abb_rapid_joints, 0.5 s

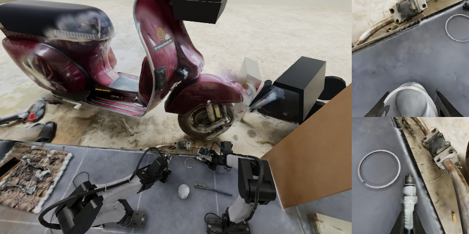R joints 0 100 44 -11 -37 -64, 332 -148 283, 31 61 -73, 93 -35 10, 10. L joints -40 70 25 -7 -10 -10, 243 82 315, 58 -27 -77, -44 -90 -2, 57. Camera -101 -3 1146, 68 5 -74, 8 -100 1
T_ROB_R: MoveAbsJ [-0.1,100.3,43.8,-11.4,-37.3,-63.9], vmax, fine, tool0;
T_ROB_R: g_MoveTo 10.0;
T_ROB_L: MoveAbsJ [-40.2,70.1,25.2,-7.4,-9.5,-10.2], vmax, fine, tool0;
T_ROB_L: g_MoveTo 57.3;

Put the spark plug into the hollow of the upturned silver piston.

T_ROB_R: MoveAbsJ [0.2,85.8,43.7,-18.2,-33.5,-67.5], vmax, fine, tool0;
T_ROB_R: g_MoveTo 0.0;
T_ROB_L: MoveAbsJ [-40.3,65.8,25.4,-8.4,-9.5,-10.3], vmax, fine, tool0;
T_ROB_L: g_MoveTo 82.8;
